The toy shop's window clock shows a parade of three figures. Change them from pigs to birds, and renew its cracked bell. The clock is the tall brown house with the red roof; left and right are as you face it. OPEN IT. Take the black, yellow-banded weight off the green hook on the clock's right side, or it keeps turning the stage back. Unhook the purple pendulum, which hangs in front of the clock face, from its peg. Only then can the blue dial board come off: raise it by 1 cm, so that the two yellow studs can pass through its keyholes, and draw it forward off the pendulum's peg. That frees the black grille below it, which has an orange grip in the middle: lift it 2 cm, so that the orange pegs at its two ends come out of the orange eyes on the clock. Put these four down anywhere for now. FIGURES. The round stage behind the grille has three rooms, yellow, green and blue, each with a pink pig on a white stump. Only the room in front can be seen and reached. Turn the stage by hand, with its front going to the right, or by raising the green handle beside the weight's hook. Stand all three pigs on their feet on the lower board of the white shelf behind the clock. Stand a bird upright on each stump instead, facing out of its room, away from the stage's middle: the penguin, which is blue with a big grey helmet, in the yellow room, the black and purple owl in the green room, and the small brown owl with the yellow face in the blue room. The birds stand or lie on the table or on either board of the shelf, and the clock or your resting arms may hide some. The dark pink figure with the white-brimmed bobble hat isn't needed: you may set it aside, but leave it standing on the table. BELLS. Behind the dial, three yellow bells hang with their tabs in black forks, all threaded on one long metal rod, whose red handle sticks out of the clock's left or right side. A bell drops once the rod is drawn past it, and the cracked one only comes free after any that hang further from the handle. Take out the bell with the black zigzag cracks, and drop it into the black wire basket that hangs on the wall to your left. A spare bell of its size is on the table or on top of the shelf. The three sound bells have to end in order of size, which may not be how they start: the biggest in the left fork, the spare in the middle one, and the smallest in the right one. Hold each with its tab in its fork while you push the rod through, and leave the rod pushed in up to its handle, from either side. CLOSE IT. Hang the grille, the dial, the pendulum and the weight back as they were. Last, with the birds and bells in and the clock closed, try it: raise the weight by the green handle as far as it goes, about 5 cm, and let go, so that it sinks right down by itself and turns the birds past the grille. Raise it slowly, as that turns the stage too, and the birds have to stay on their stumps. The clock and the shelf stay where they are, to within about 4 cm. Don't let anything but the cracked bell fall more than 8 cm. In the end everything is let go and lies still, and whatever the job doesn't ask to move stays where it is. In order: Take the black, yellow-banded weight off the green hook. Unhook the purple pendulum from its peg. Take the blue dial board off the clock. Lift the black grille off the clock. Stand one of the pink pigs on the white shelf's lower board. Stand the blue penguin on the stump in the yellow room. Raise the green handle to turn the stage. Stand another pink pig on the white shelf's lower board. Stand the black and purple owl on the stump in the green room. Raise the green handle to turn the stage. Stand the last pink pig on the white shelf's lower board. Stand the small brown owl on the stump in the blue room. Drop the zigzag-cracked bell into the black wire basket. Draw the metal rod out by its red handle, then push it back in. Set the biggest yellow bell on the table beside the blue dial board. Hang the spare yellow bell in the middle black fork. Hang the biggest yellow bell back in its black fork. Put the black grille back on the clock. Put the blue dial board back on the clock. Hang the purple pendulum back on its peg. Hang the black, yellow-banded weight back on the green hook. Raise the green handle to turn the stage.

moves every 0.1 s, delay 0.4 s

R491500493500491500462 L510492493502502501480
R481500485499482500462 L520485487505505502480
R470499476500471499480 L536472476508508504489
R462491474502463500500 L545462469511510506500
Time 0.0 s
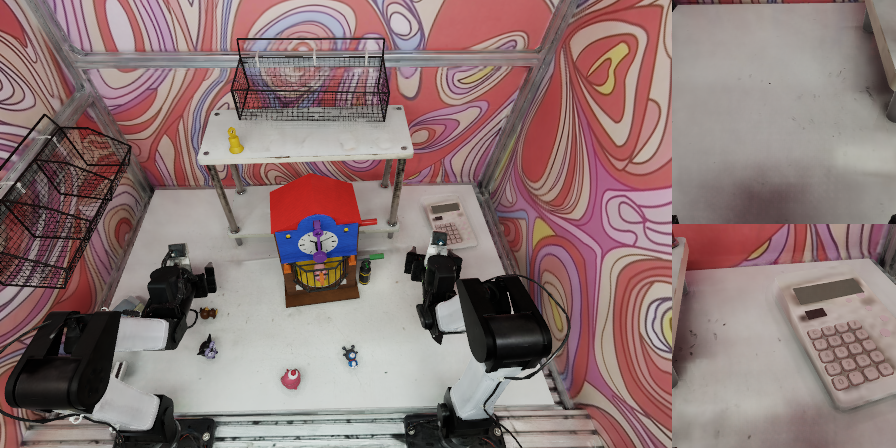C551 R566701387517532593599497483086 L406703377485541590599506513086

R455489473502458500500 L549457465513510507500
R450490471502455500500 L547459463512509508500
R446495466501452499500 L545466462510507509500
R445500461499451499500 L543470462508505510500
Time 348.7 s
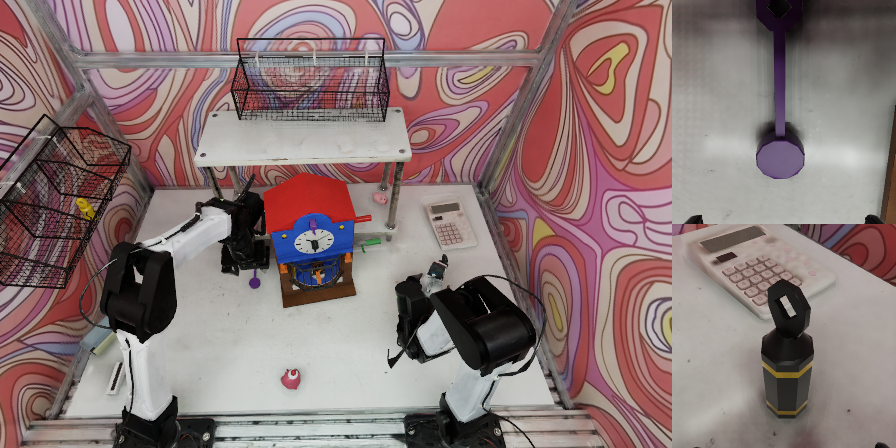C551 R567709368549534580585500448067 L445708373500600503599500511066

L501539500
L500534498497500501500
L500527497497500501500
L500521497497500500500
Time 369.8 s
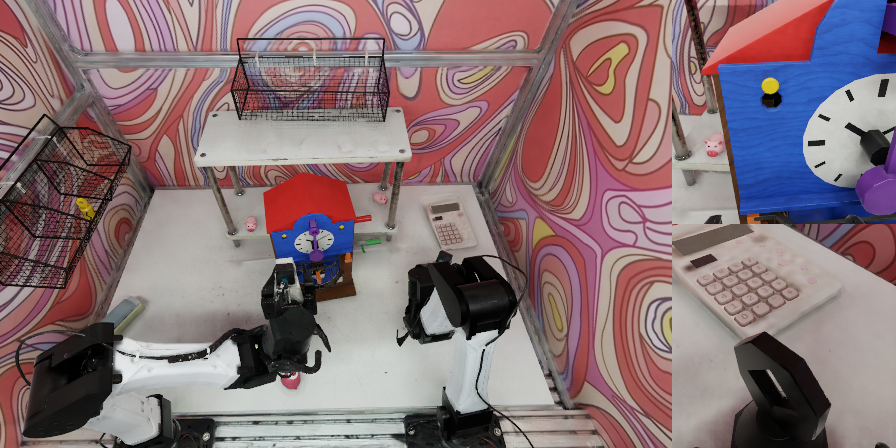C551 R575715379551535579584500446068 L474662350491507599600500509050

L457516492483520507500
L467519490484520507500
L474521490484520507500
R500500500500500500460 L481518490485520506500
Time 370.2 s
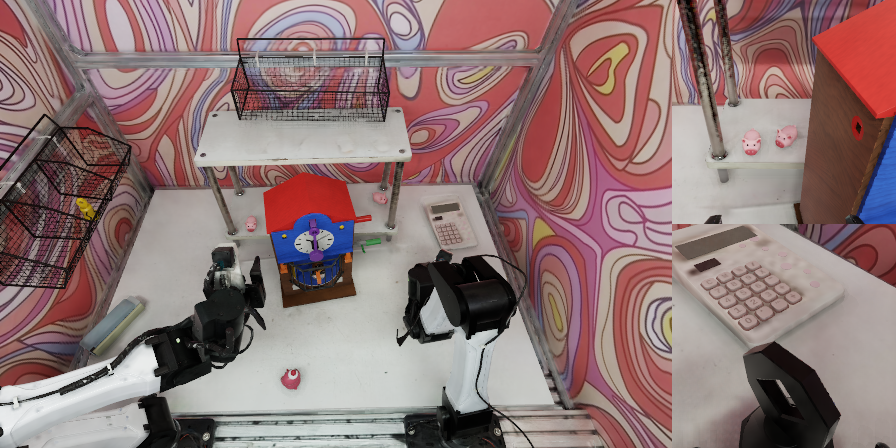C551 R575714380551534579584500446068 L451657352500517599600496501050

R500500500500500500460 L484512490487520504500
R500500500500500500460 L488504490490520502500
R500500500500500500471 L490498489493520500500
R501500500500500500473 L502497490496518499500
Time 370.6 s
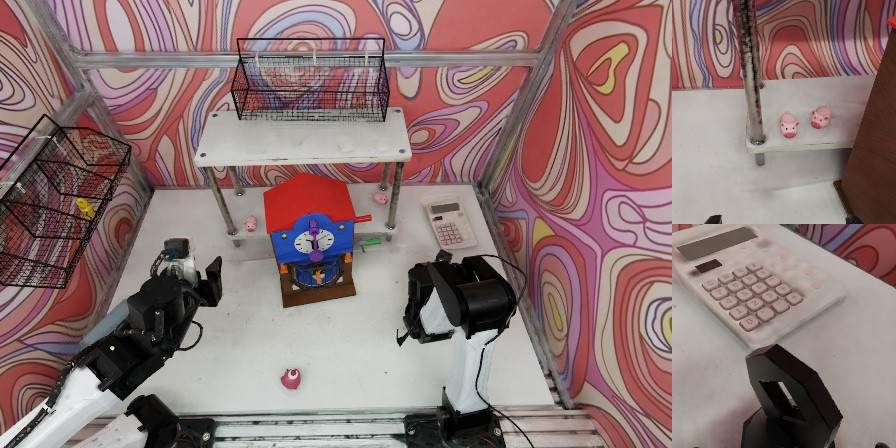C551 R575714380550534580584500446059 L432658352506529596600499494050

R500500500500500500473 L512497490499516499500
R500500500500500500473 L519497492500514499500
L514495494501510499500
L511493495502507499500
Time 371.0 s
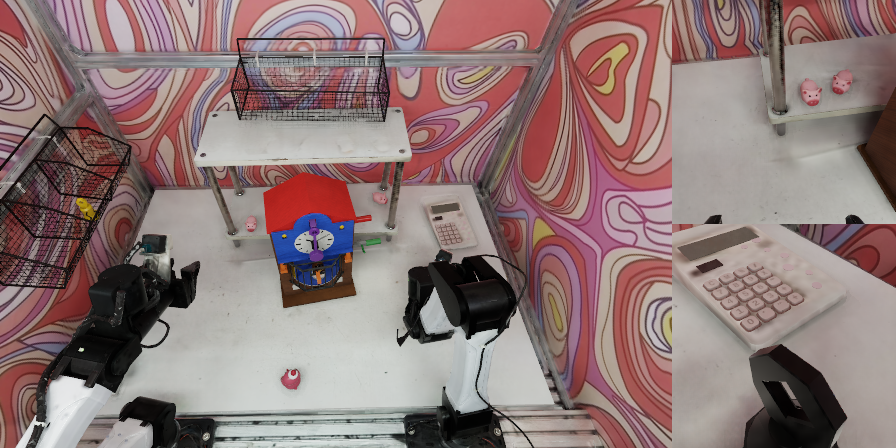C551 R575714380550534580585500447028 L421660352511540591599501488050

L509492496503505499500
L506492497503503499500
L503494498
L502496499
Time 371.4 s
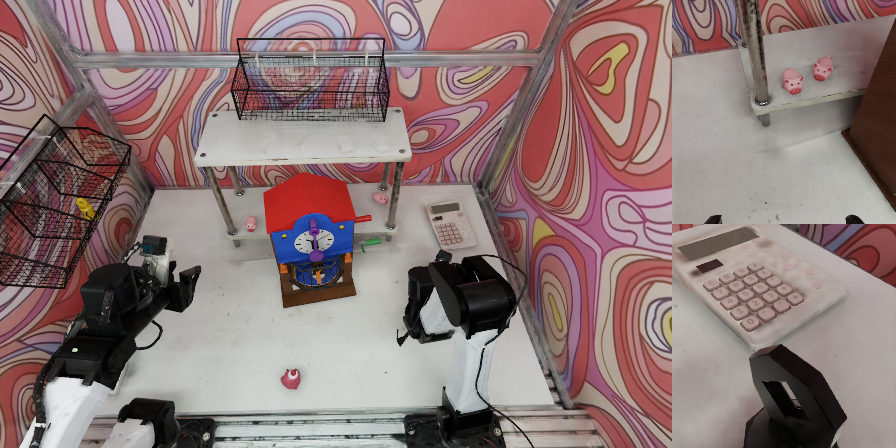C551 R575714380550534580585500447028 L423662350520543588598500478050

L501497500
L500498500
hold
hold
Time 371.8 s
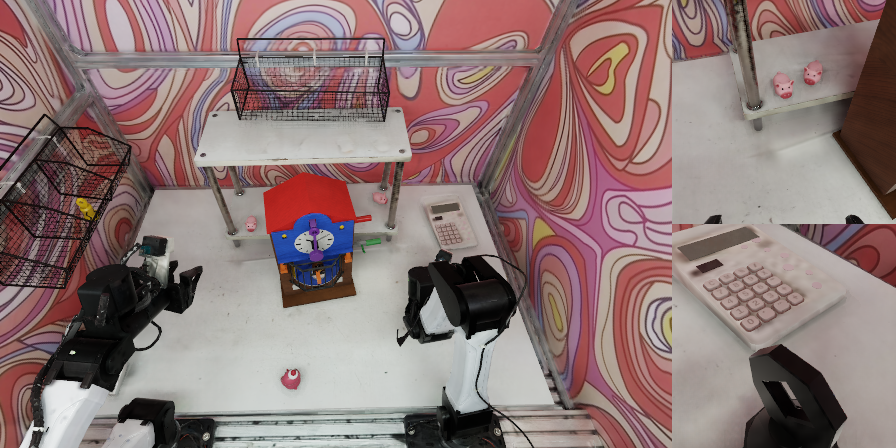C551 R575714380550534580585500447028 L424660349522541588597499476050

hold
hold
R500489500
R500478500
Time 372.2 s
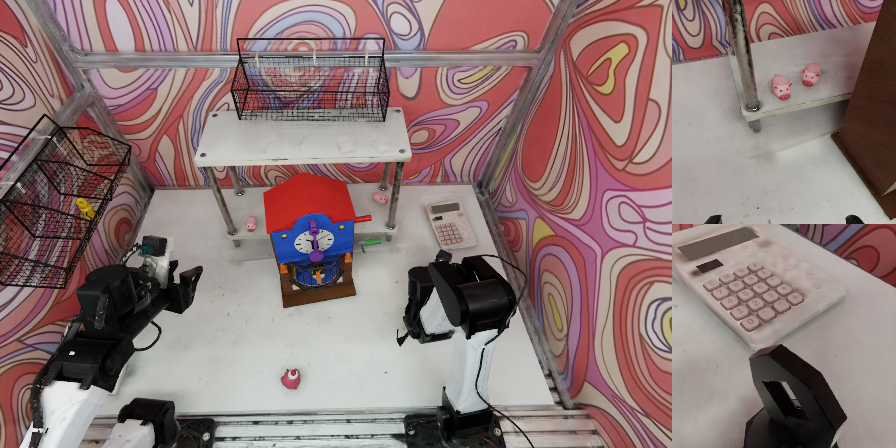C551 R575714380550534580585500447028 L424660349523541588597499475050

R493468498500494500490
R487460497502489500490
R472466492502478499490
R461479486500469498490
R452488484499462498490
R445487486500458498490
R441481488503456499490
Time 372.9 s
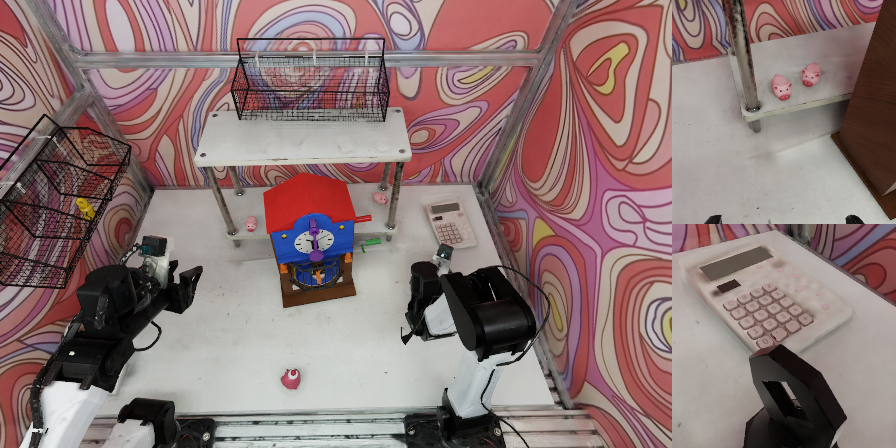C551 R572706380545533583588501452028 L424660349523541588597499475050

R440478488504455500490
R440479486504454500490
R440482483503454500490
R441484480503454499490
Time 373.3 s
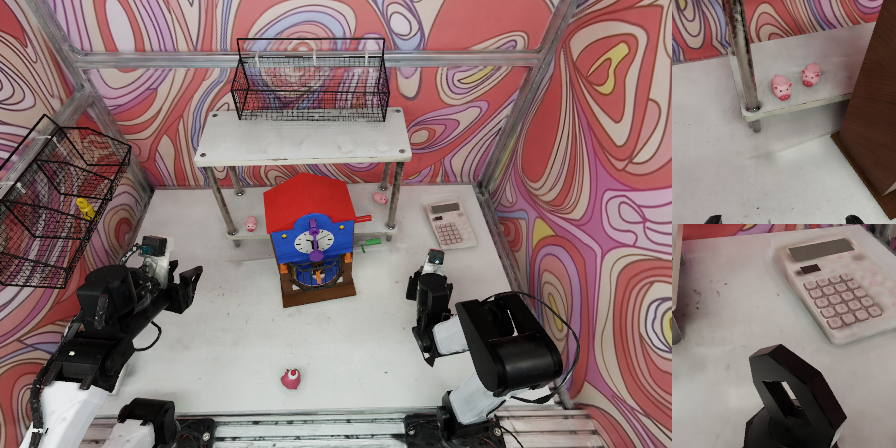C551 R561704374515537592599499484028 L424660349523541588597499475050

R440484478503453500490
R440481478503453500490
R440475480505453501490
R446473482506457502490
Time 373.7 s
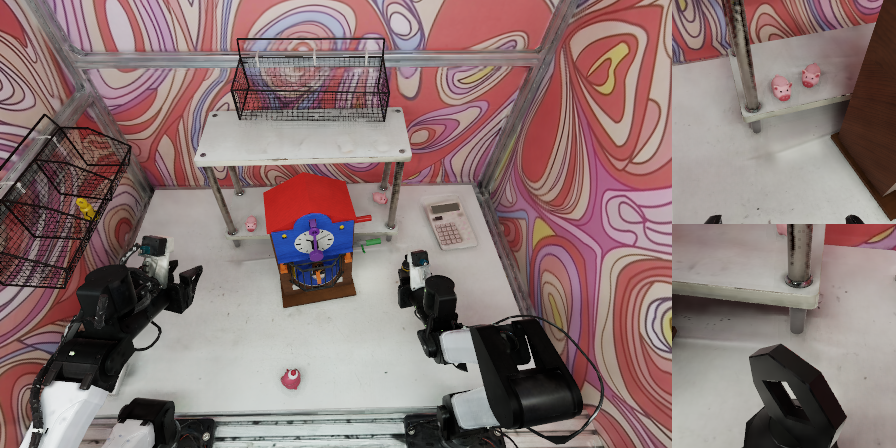C551 R545700371476537590597500526028 L424660349523541588597499475050

R453476481506461502490
R467484484504473502490
R478491486502482502490
R486492498502489502490
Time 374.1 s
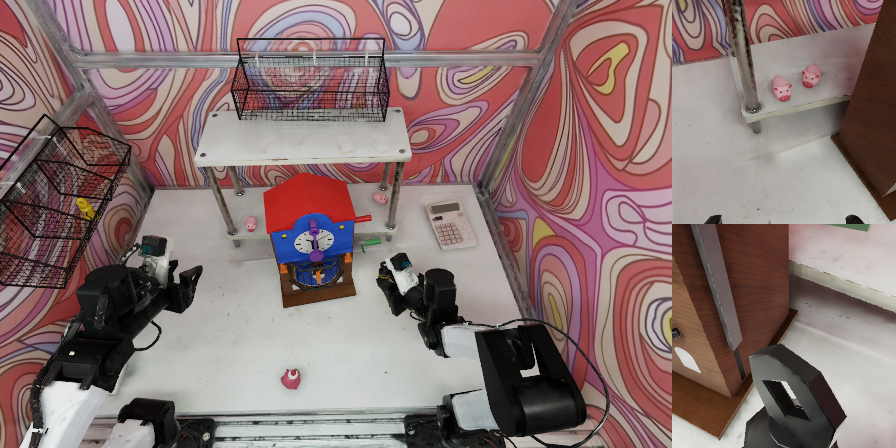C551 R529698366441538571577501563028 L424660349523541589597499475050

R489491509502493502490
R489488518503495502490
R489486521504496502490
R490486514505496502490
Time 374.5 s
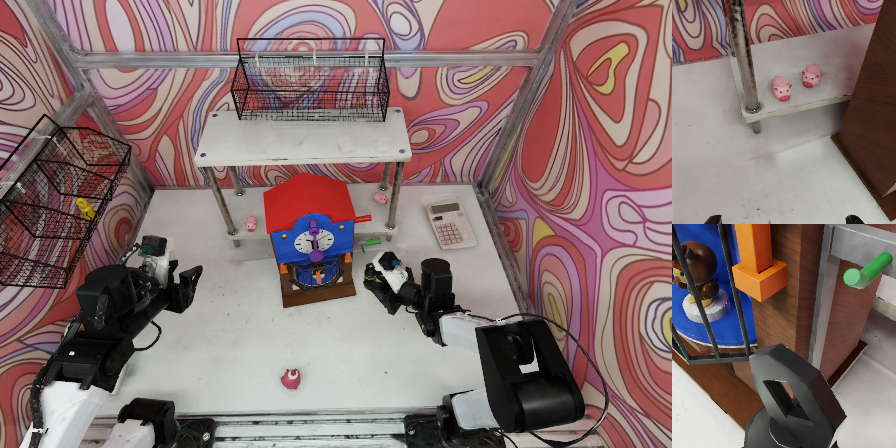C551 R521696363426537556561500579028 L424660349523541589597499475050

R492486507504496502490
R494486502504496502490
R494486502505496502490
R494486501505496502490
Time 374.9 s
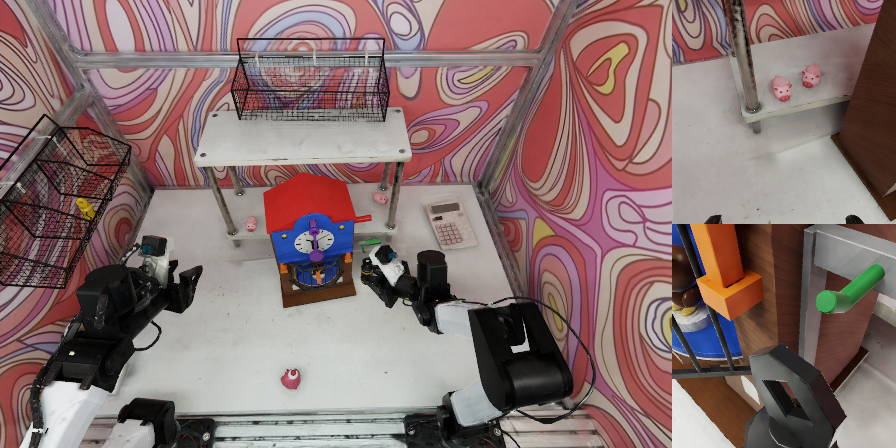C551 R520697368425538554559502581028 L424660349523541589597499475050

R494487501504496502490
R495487501504497502490
R496490500503498502490
R498493499502499501490
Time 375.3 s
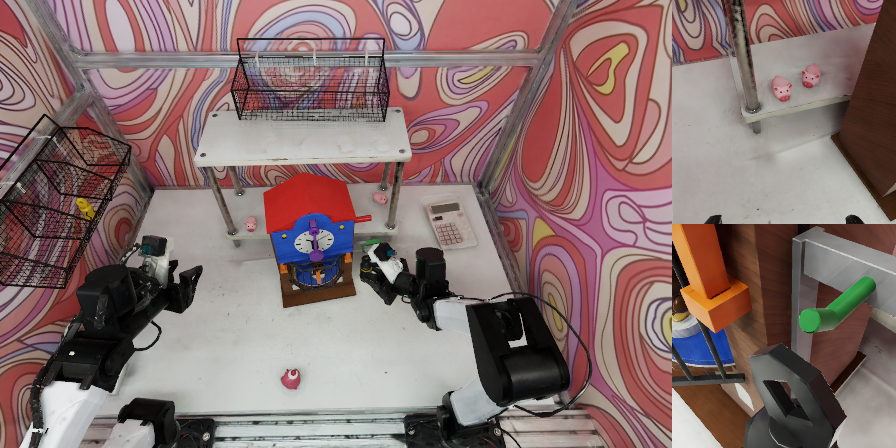C551 R519697369425538554559501581028 L424659349523541589597499475050

R499495500
R500495500
R500496500
R500496500
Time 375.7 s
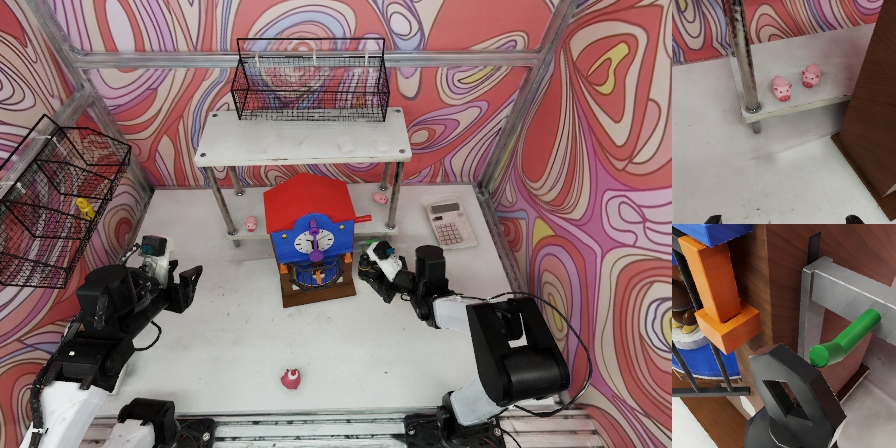C551 R518695369423536553557501582028 L424659349523541589597499475050

R500499500
R501501500
R501502500
R501502500
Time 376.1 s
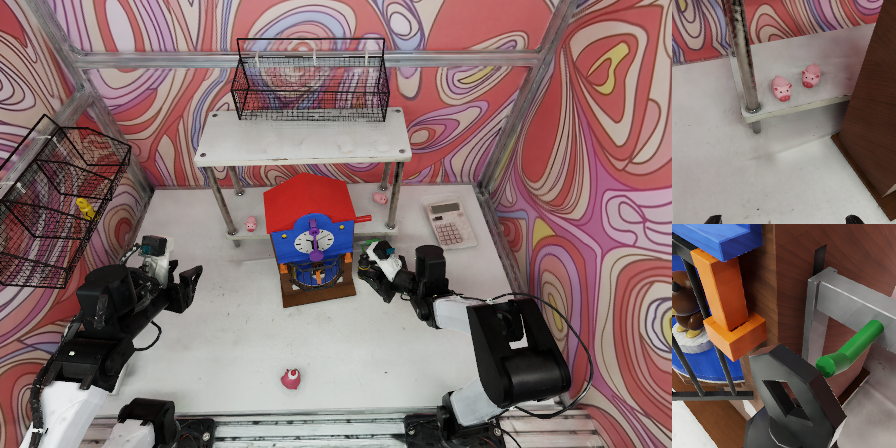C551 R518694369422535553556500583028 L424659349523541589597499475050

R501502500
R501502500
R501502500
R501502500
R501502500
R501502500
R501502500
R501502500
R501502500
R501502501
R501502501
R501502502
R500502502
R500502502
R500502502
R500502503
R500502503
R500501504
R500498504
R500497504
R499498503
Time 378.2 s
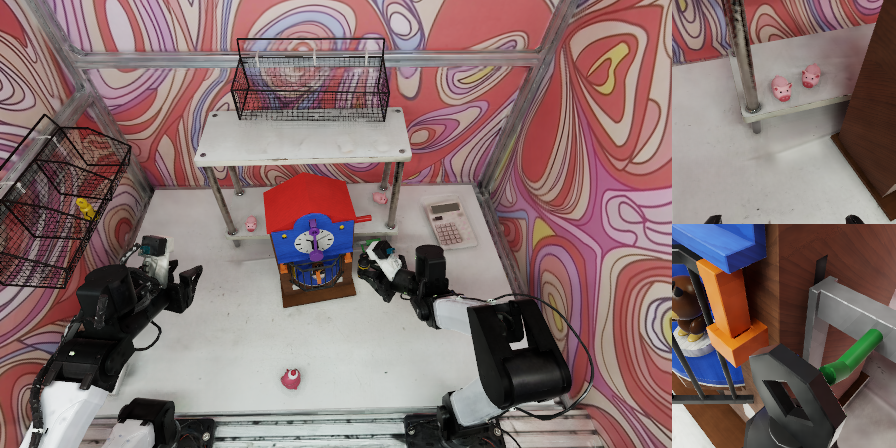C551 R518693369422535553556499583028 L424659349523541589597499475050

R499499502
R499499502
R500498503
R500499503
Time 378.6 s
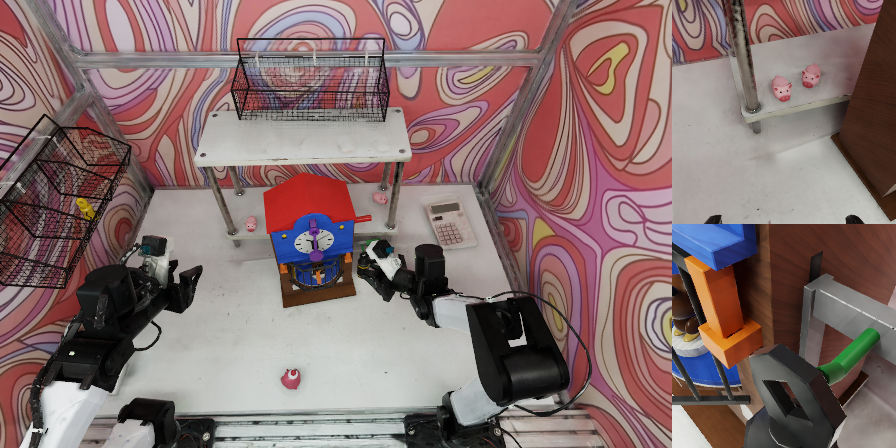C551 R518694370422535553556500583028 L424659349523541589597499475050

R500500502
R500501501
R500500501
R500500502
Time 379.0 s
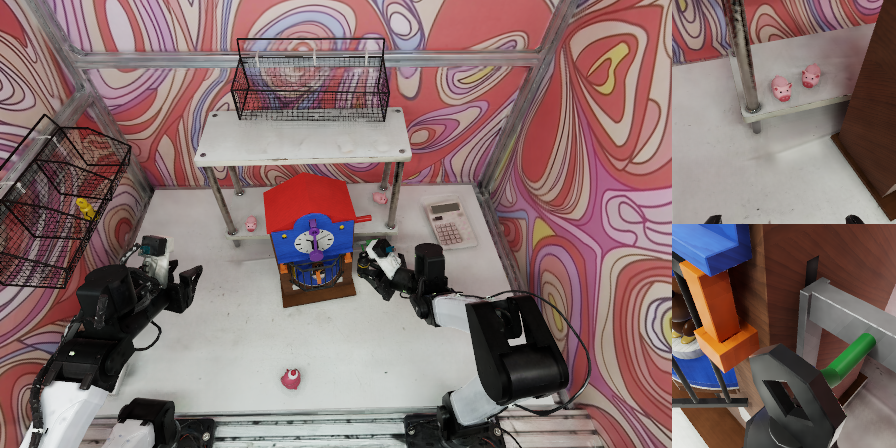C551 R517693370422534553556499583028 L424659349523541589597499475050

R499500502
R499501503
R499501505
R499502507
